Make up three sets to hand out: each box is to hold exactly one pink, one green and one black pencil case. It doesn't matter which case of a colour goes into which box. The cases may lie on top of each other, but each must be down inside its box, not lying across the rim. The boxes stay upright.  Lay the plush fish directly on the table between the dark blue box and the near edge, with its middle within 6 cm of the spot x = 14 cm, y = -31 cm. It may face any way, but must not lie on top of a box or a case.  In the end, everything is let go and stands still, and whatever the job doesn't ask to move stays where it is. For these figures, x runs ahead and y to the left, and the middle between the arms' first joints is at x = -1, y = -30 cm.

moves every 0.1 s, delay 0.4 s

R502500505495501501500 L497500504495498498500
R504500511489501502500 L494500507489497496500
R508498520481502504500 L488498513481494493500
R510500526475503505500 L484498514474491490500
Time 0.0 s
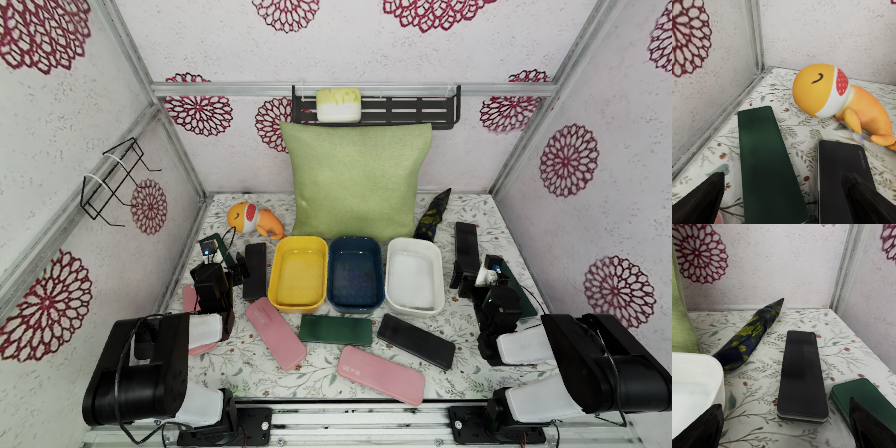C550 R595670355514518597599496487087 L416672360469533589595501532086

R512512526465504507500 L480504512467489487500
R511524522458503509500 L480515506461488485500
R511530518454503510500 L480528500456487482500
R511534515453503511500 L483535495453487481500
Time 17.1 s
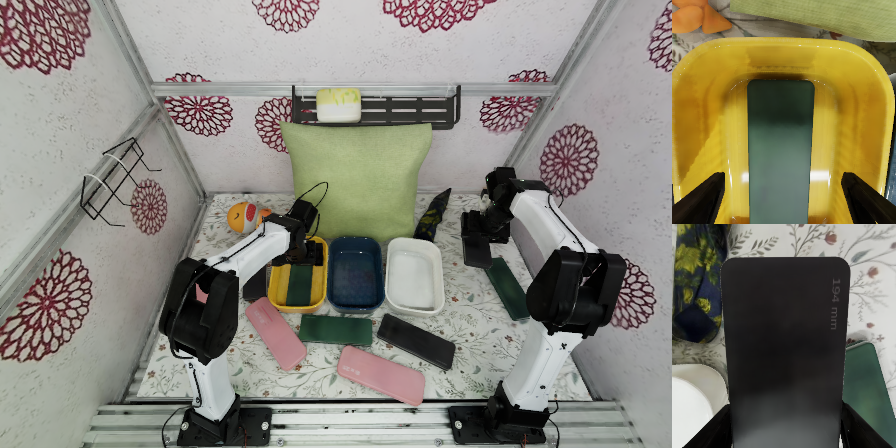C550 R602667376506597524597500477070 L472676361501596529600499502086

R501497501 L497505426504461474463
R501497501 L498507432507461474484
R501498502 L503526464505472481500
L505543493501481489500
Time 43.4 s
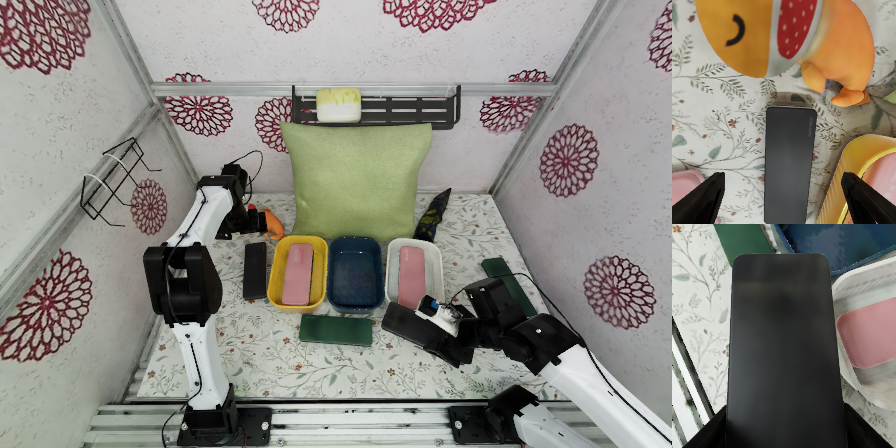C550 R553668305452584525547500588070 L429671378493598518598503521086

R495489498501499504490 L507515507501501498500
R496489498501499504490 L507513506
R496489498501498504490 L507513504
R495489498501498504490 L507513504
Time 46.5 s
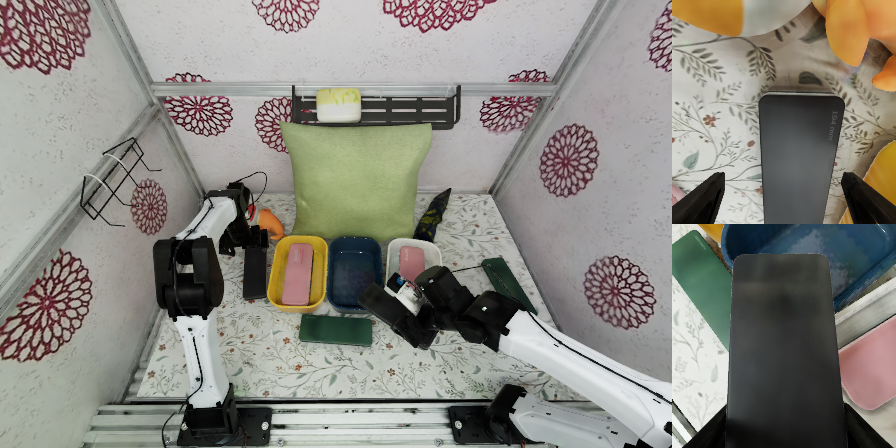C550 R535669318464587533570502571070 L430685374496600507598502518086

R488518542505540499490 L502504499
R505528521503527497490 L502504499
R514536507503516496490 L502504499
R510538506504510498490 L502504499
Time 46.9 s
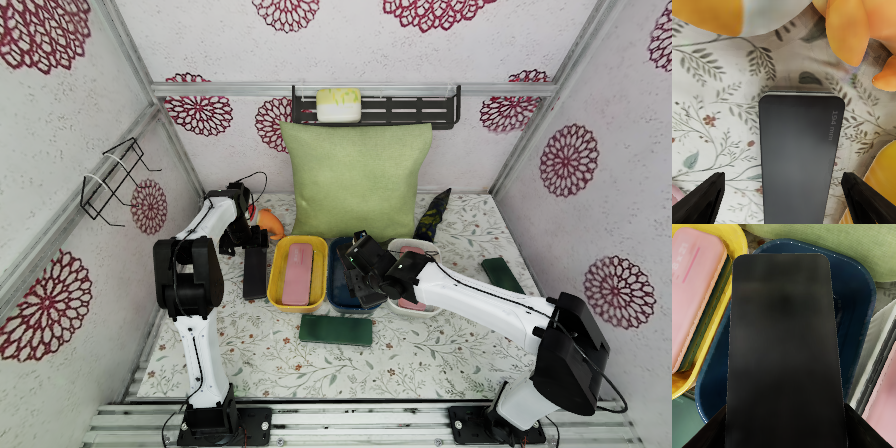C550 R513666345484584552596502526070 L430685374496600507598502518086

R507549506504506498490 L502504499
R505556506504504498490 L501502499
R504551506504503498490
R503543506504503498490
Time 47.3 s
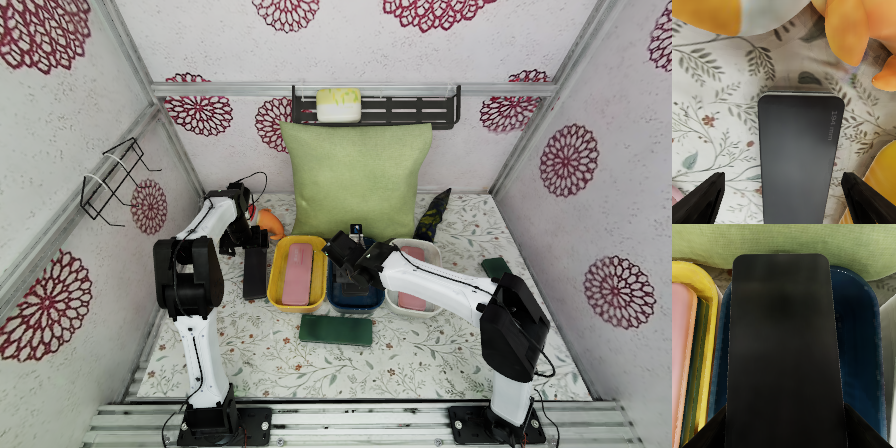C550 R510673353497583555600503501070 L430685374497600507598502517086

R502532506505502498490
R503528506505502498490
R505520504504502497517
R507514503503502496517
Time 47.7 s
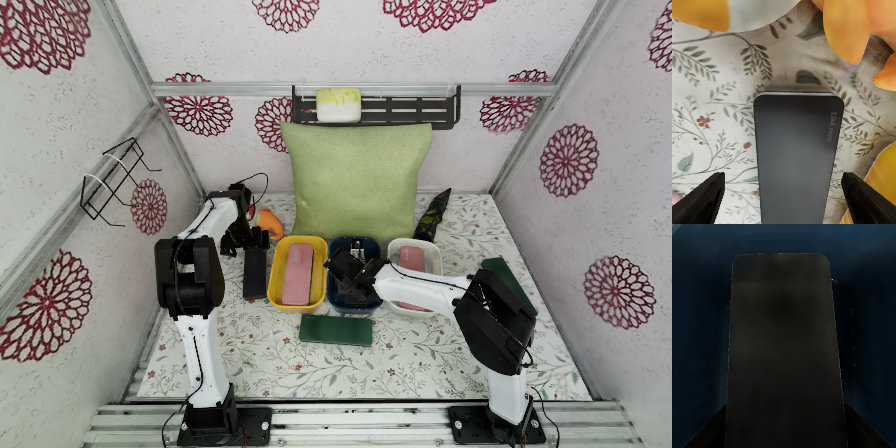C550 R511689352499584554600502499070 L430686374497600507598502517086

R508497500501502496513
R509482499501502495500
R509458499501502495500
R507434501502502497500
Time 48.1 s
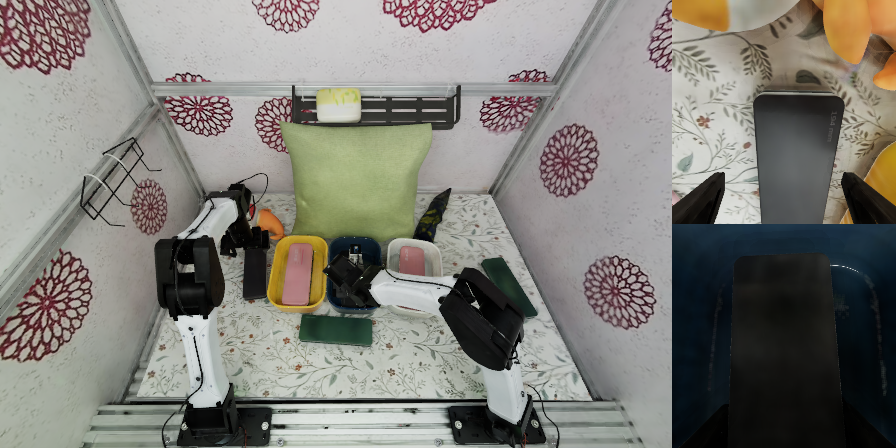C550 R510694353498583556600503499079 L430686374497600506598502517086

R504426491500491495500
R504432479497480491500
R504463464493467483460
R501490454490458478460
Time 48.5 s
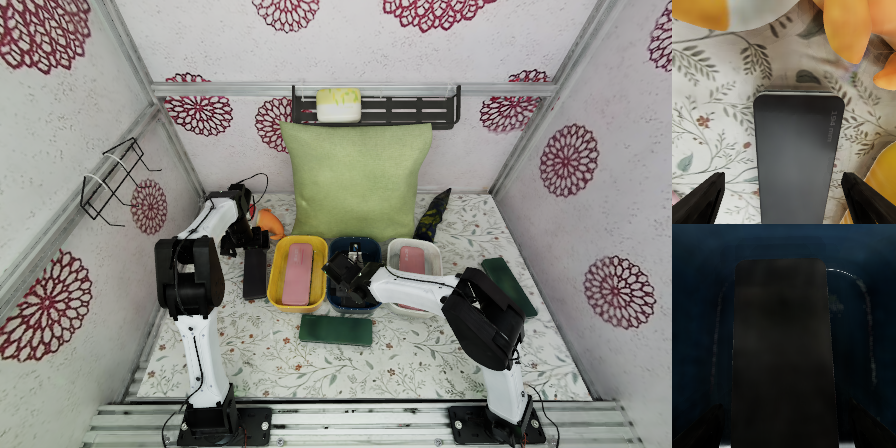C550 R510690353499584555600502499086 L430686374497600506598502517086

R498506450491452475460
R497509450493450475460
R498507451496450475462
R496504453498450477483
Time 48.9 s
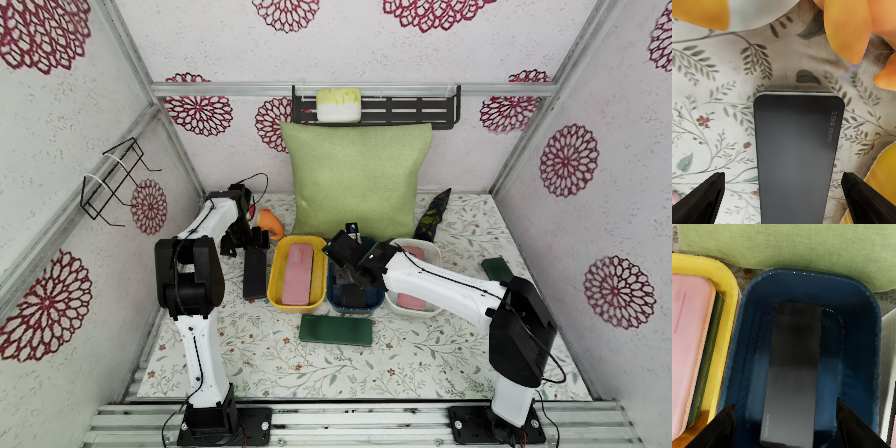C550 R507668349491583554598499517058 L430686374497600506598502517086

R496503455502450477500
R497503456504451477500
R498503457507452478500
R498503458509453480500
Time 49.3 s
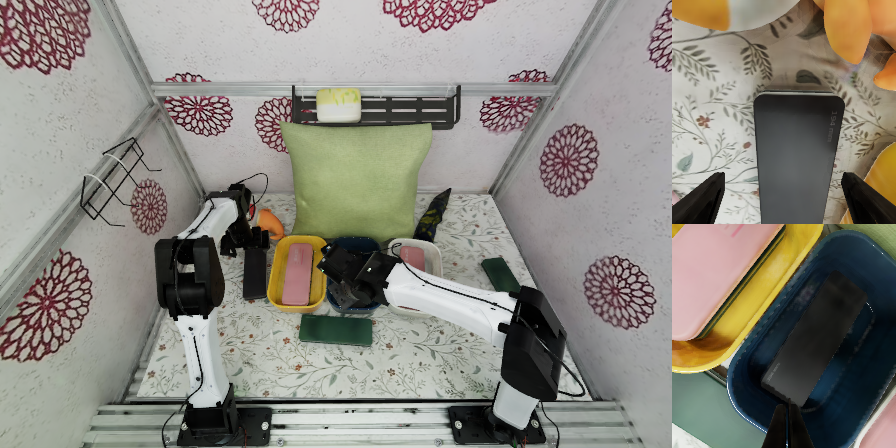C550 R503669335486589543577482561000 L430686374497600506598502517086

R501523475508465484500
R501541493507477489500
R500546510506488493500
R497543518505494496500
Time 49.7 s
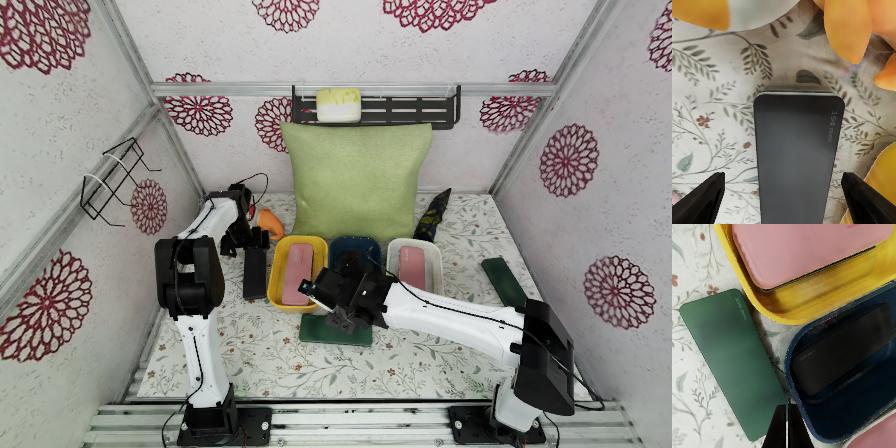C550 R499669320483591538535469589000 L430686374497600506598502517086

R496529517504498498500
R499517514504499499500
R503509509503500499500
R506509506503500498500
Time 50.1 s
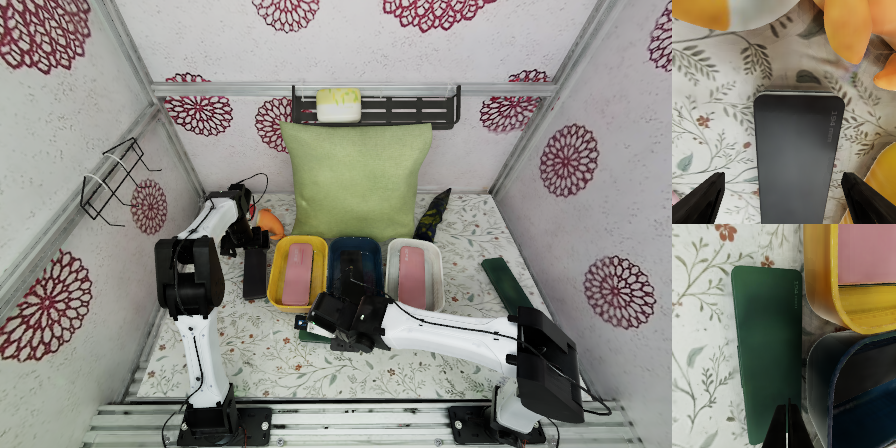C550 R499679313482591537508464593000 L430686374497600506598502517086

R508510505502501496500
R509510505502501496500
R509509505502501496500
R508509505501501496500
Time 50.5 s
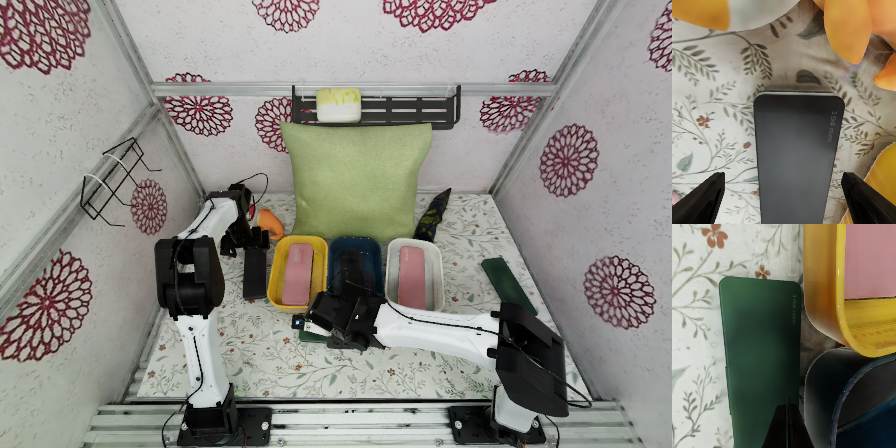C550 R496682316479590538507462592000 L430686374497600506598502517086

R509509504501501496500
R509509504501501496500
R509509504501501496500
R509509505501501496500
R509509504501501496500
R508509504501501496500
R508509503501501496500
R508509503501501496500
R510515505501502496500 L504499499500501500500
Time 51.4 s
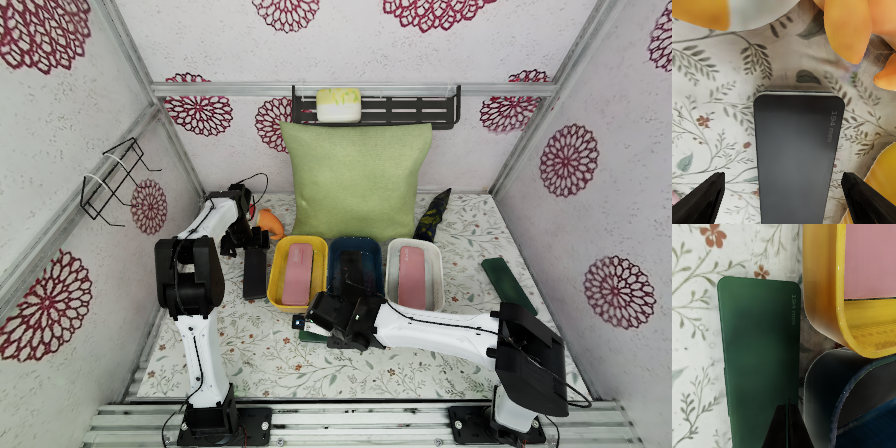C550 R496682317479590539507462592000 L430686374497600506598502517086

R513521508501502497500 L507498497
R513526508501502497500 L507498498
R510527506501502497500 L506497499
R504523505 L503495501
R502520504 L501495501
R503519503 L501494501
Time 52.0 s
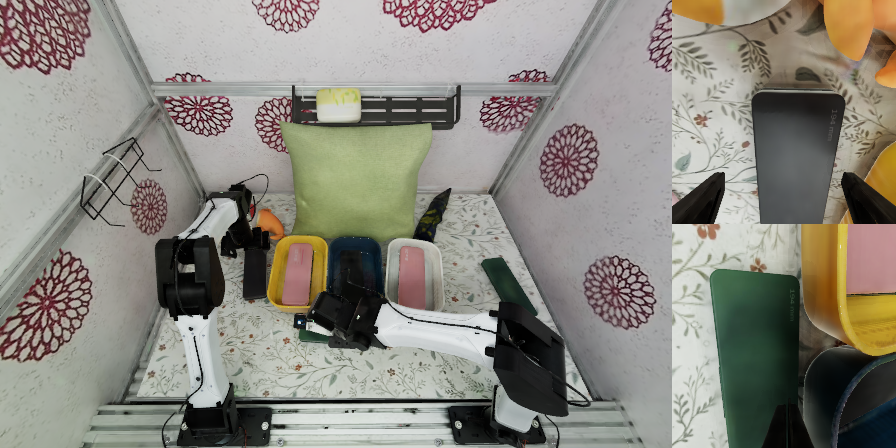C550 R498685317480590539507461592000 L431687373497600505599502517086

R504519502 L501494501
R505519502 L501495501
R506518503 L501495501
R506517493500500497500 L501495501
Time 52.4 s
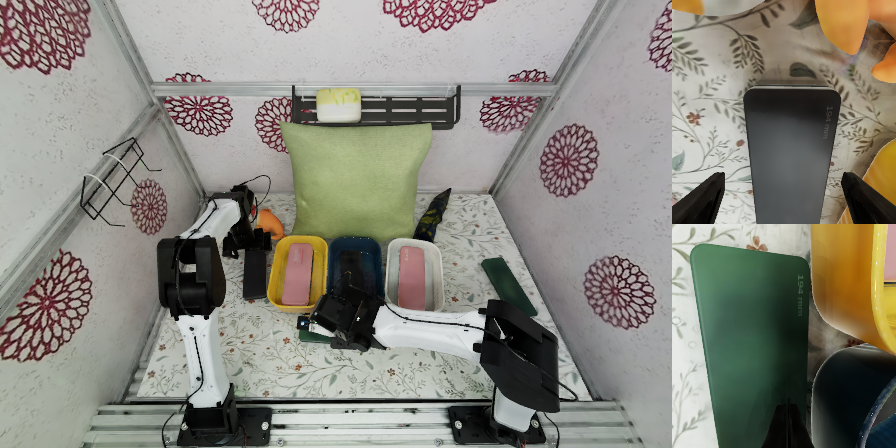C550 R498690318481590539508461592000 L432687373497600505599502517086

R506517482500500496500 L501495502
R507517473499500495500 L501495502
R508517465497500495500 L501495502
R509517460495500495500 L501495502
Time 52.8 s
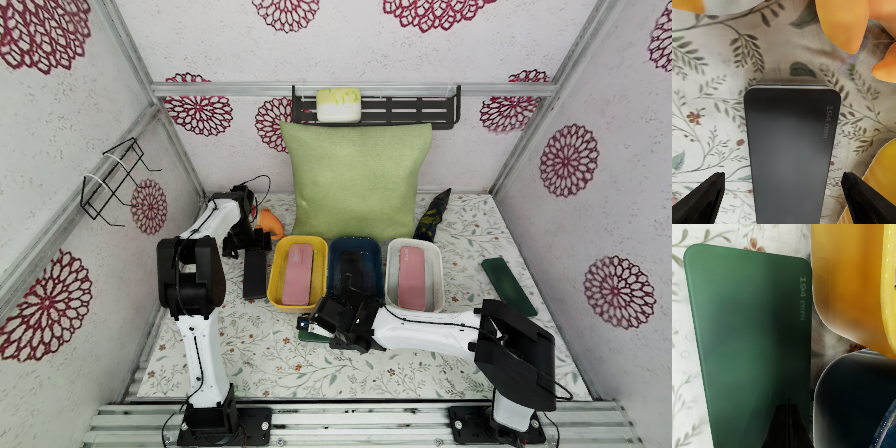C550 R497691319479589541509460591000 L432687373497600505599502517086

R512517459494501495500 L501494502
R513517459494501494500 L501495502
R514517459494501494500 L501496502
R515516460494501494500 L501497501
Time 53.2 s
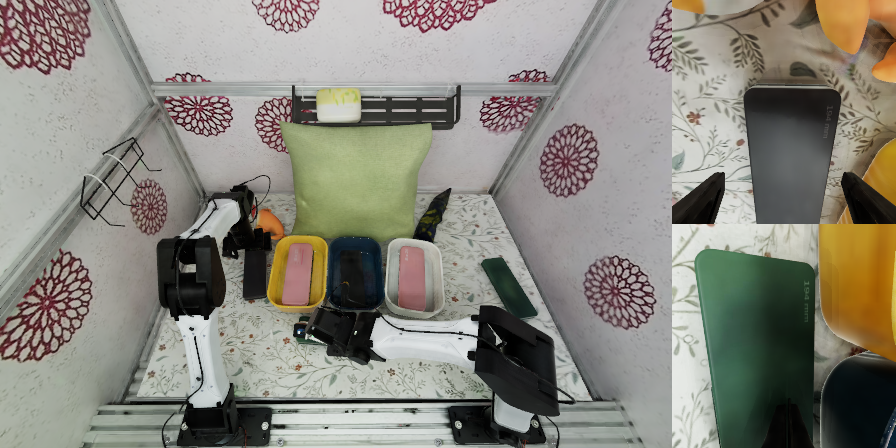C550 R496691315479587545509455589000 L432687373497600505599502517086

R516515460494501493500 L501497501
R518498468493501493500 L501497501
R518481476492501493500 L501497501
R517477492483501496540 L501498501
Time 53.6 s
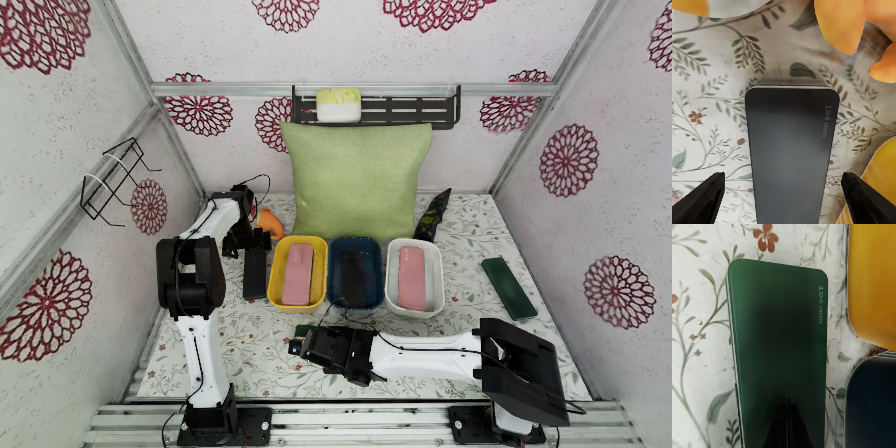C550 R493691306477586546509455589000 L432687373497600505599502517086

R509476506476500500540 L501498501
R506483516471500503540
R506490517468498503540
R504503505472495503540
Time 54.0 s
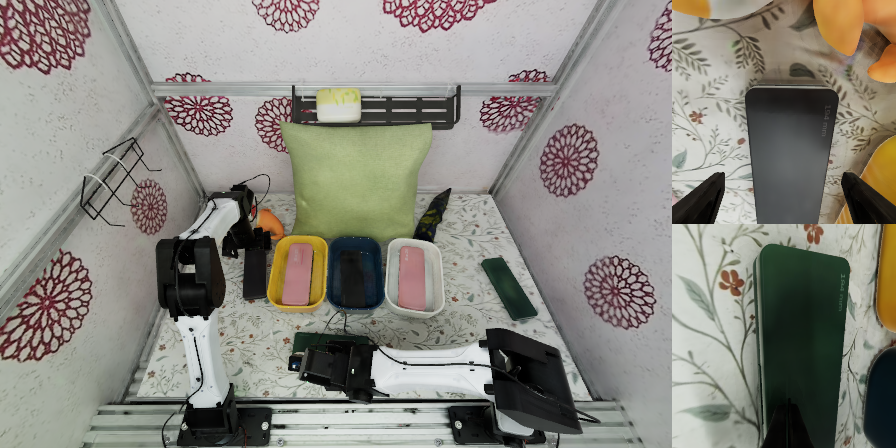C550 R495690297480589540507460591007 L432686373497600506599502517086

R502515496476493501521
R503520488483493499505
R502514486489494498500
R501505490494496499500
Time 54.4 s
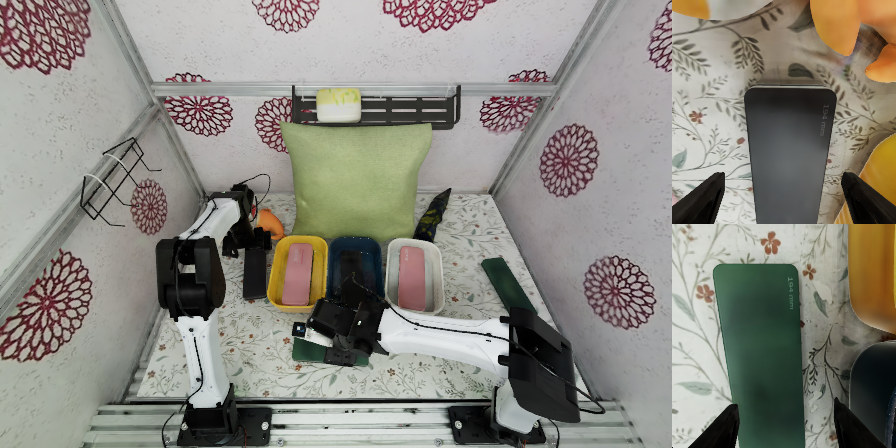C550 R496682307476595520514483598073 L432686373497600506599502517086

R501503494496498499500
R502503495497498499500
R501503496497499499500
R502503496497499499500
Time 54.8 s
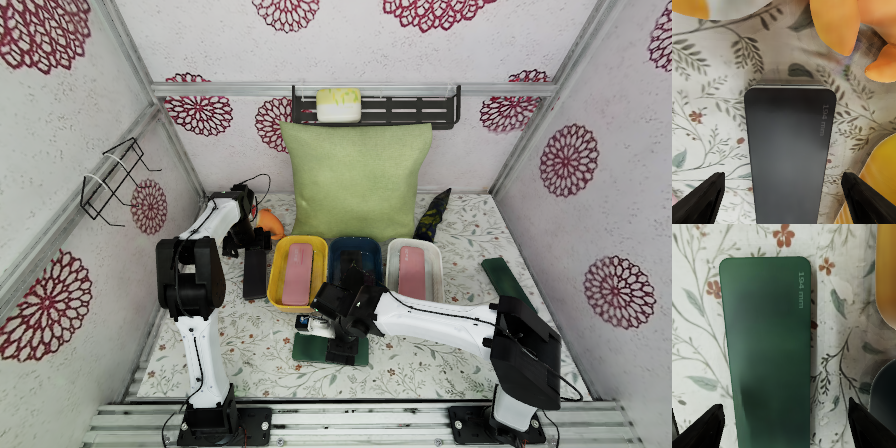C550 R497685306475597505510498600086 L432686373497600506599502517086

R502503497
R502503497
R502503497
R502503496
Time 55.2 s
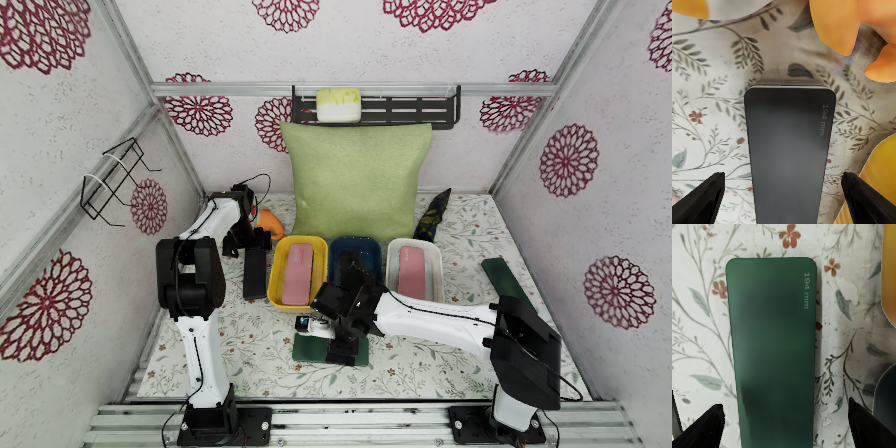C550 R496685305474597503509499600086 L432686373497600506599502517086

R502503497
R502503497
R502503498
R501503497
R499509496499499500500 L500507503502501500500
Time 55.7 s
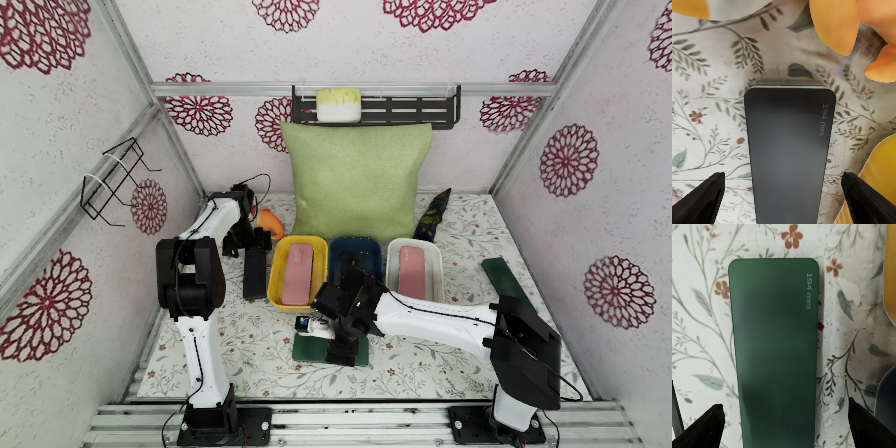C550 R496685305474597503509499600086 L432686373497600506599502517086

R497516495500499501500 L499514506503501500500
R498522496 L500520504
R501528495 L500525500
R501527496 L499525498
R501525496499499499500 L499525498
R500522497 L499524498498500500500
R500521496 L499525498
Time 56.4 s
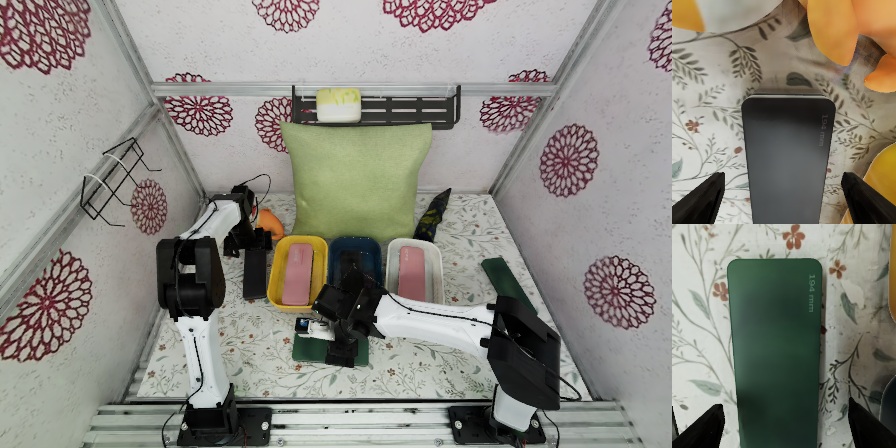C550 R496688305473596503508499600086 L432688374497600509599502517086

R502521495499500498500 L499527495496501500500
R503520495 L500529492495501500500
R504515494498500497473 L500527490494501500473
R506511495498500497473 L499525490493500500473
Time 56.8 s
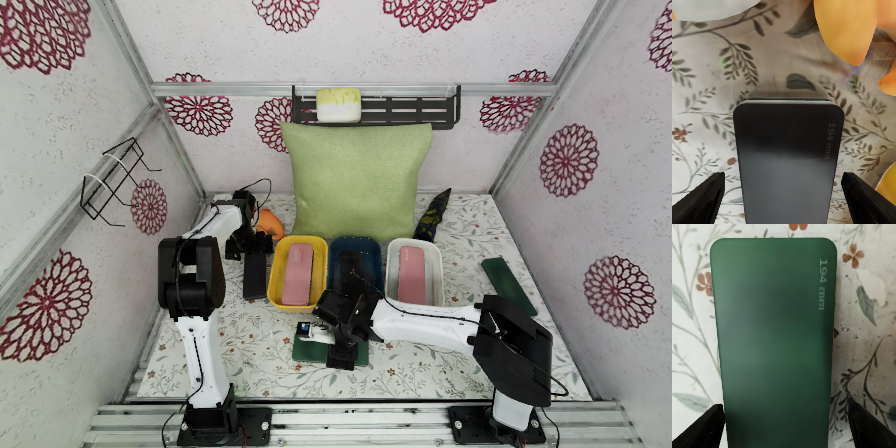C550 R496693305473596503508499600086 L432692375497599511599501517086

R508508494498500496484 L500520488493500499485
R510506493498500495489 L500517486492501499490
R513494492497500494489 L500504484491501500490
R515482491497500493489 L499492482490501500490
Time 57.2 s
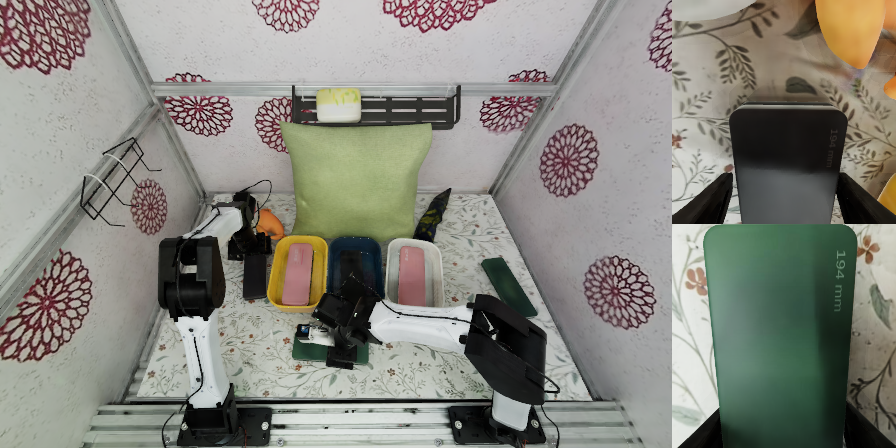C550 R496696304473596502508500600072 L432693375497599511599501517072

R513461492497500494490 L499472483490500500490
R510443493498500496490 L499455487492500500490
R506431496 L499446487493501500490
R506429496 L500444485493501500490
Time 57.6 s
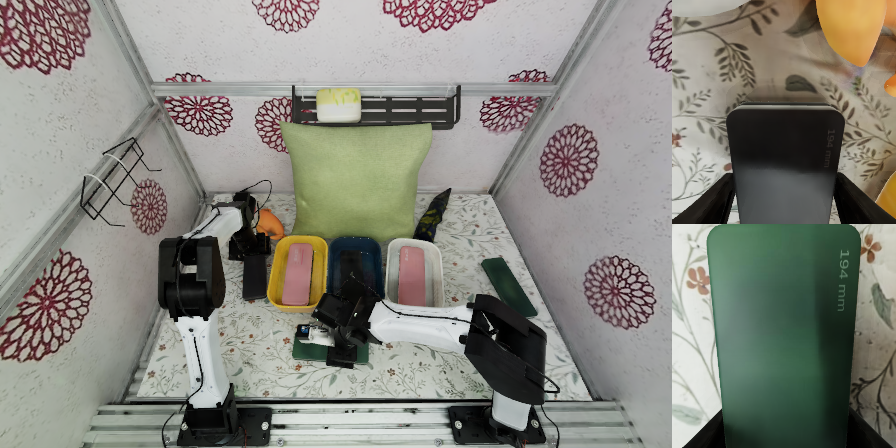C550 R496696304474597502508500600070 L432693374497599510599501517069

R506444496500500500490 L500454487495501500490
R504458497500500500490 L500465491497501500490
R506476497 L500485490495501500490
R506486497 L500498490494501499490
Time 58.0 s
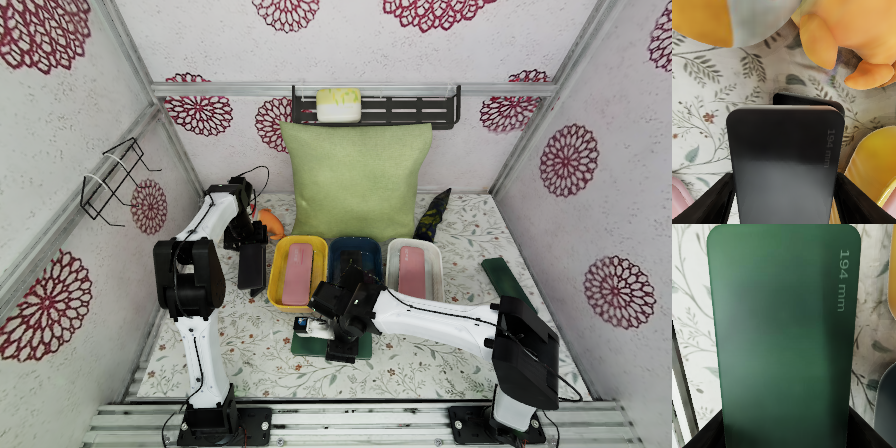C550 R496680304476597501508501600070 L432678375497600509599501517069

R506493497 L500506490494501499490
R505495497 L500509492494501499490
R503494499 L500509494495500499490
R503494499 L500509494495501500490
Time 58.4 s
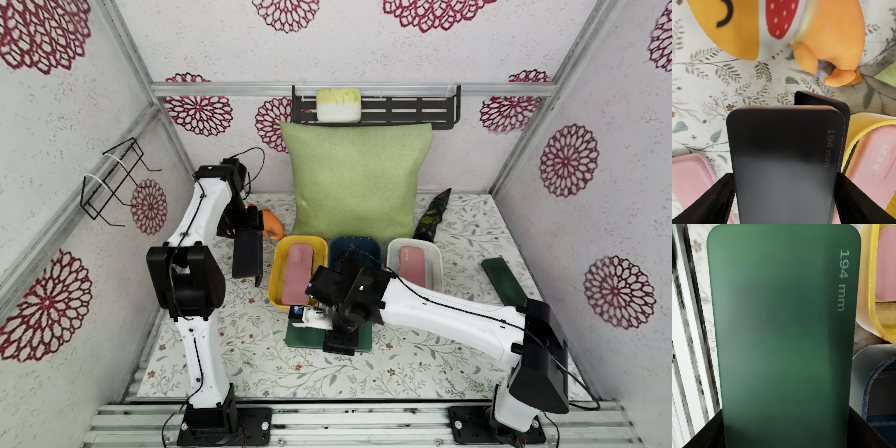C550 R495668304475597502508500600070 L432665376497599512599501517069

R502494499 L500509495496501500490
R502494499 L500509495496501500490
R502494499 L500509496496501500490
R502494499 L500509496496501500490
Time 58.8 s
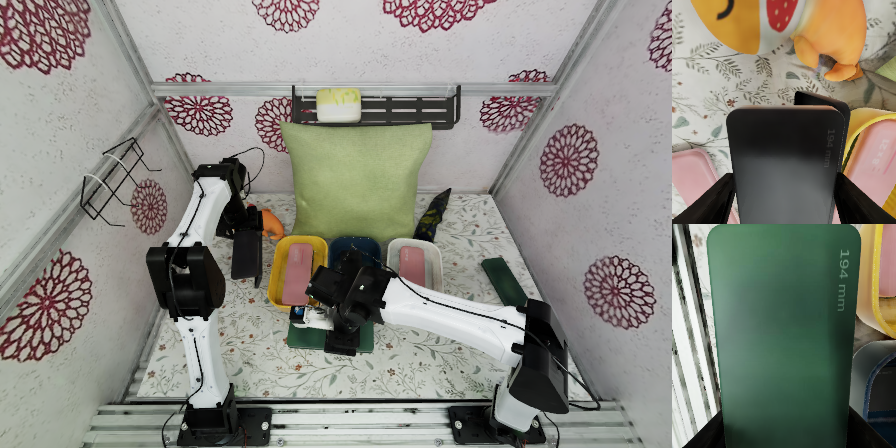C550 R496668304476597501508501600070 L432664375497599510599501517069

R502494499 L500509495496501500490
R502494499 L500509496496501500490
R502494499 L500509496496501500490
R501494499 L500509496496500500490
R500495499 L500509496496500500490
R500497499 L500509496496501500490
R500498500 L500509496496501500490
R500498500 L500509496496501500490
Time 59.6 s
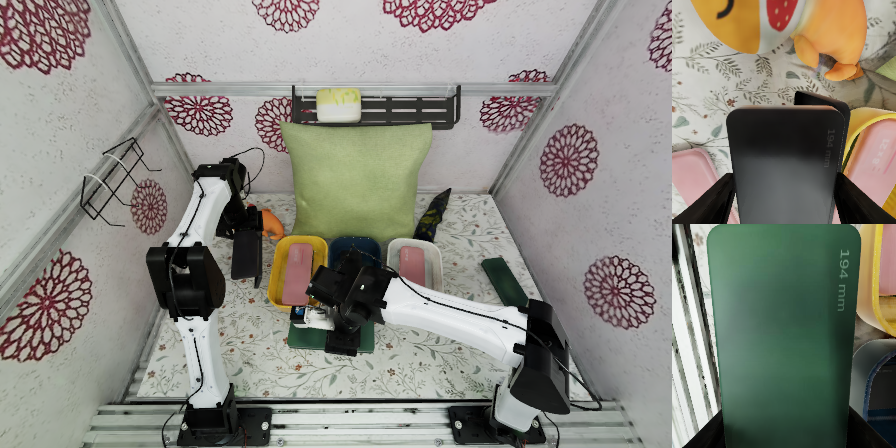C550 R497667303476597501508501600070 L432664375497599510599501517069

R500498500 L500509496496501500490
R500498500 L500509496496501500490
R500498500 L500508496496501500490
R500498500 L500508496496500500490
R500498500 L500508497497500500490
R500498500 L500508498
L500508499
L500508499
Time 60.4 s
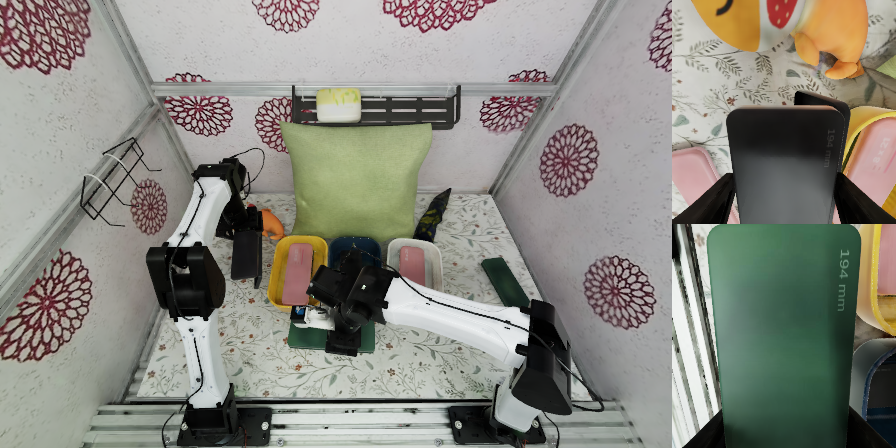C550 R497667303476597501508501600070 L432664374497600509599502517069

L500508499
L500508499
L500508499
L500508499
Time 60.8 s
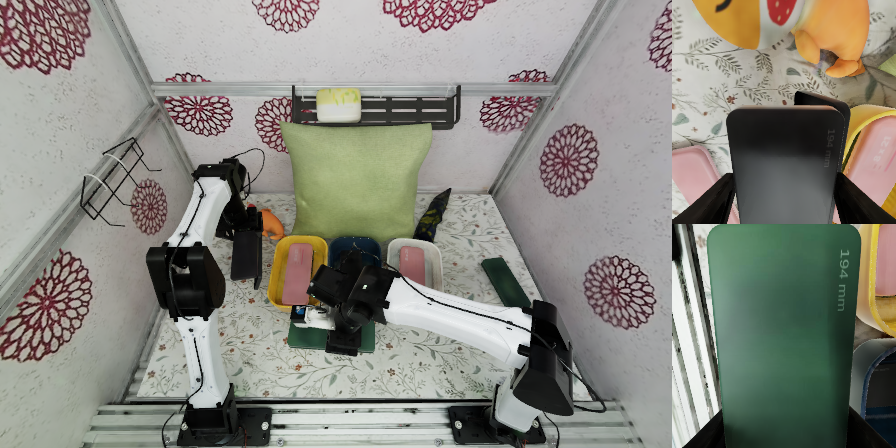C550 R497666303476597501508500600070 L432665374497600509599502517069

L500507499
L500505500
L500503500
hold
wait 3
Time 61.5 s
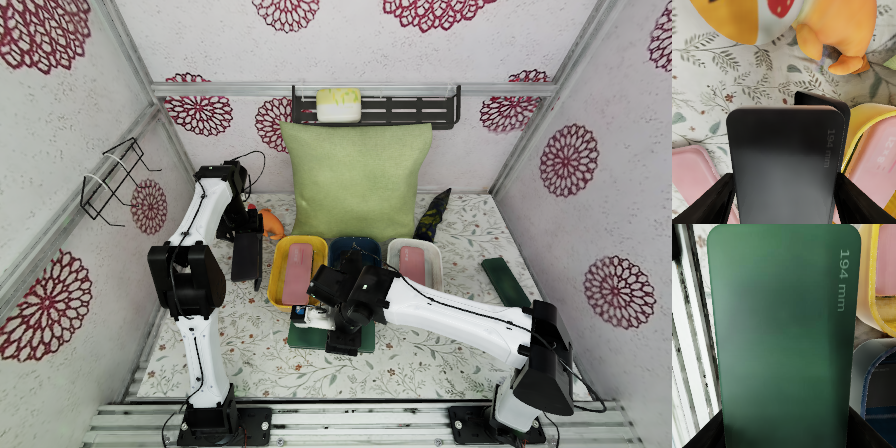C550 R497666303476597501508500600070 L432666373497600507599502517069

R509500508500508500490 L489499499
R518500516500515500490 L478499496
R534501529500528500490 L469499494
R544502539500538500490 L461496493
R552503547501546499490 L460491493503501500490
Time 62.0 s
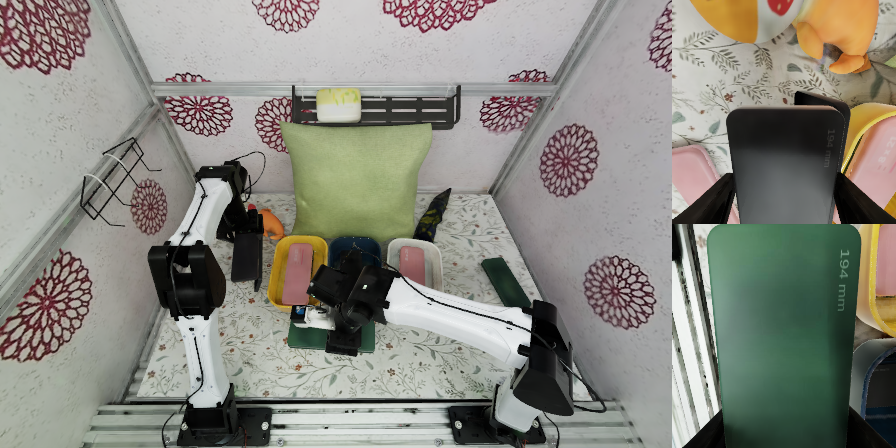C550 R497666303475597501508500600070 L432667373497600506599502517069

R554503551501551499490 L463487494504502500490
R556503553502553499490 L465487494505503500490
R558504553502554499490 L466488493505503500490
R559504553502555498490 L476497495505503500490
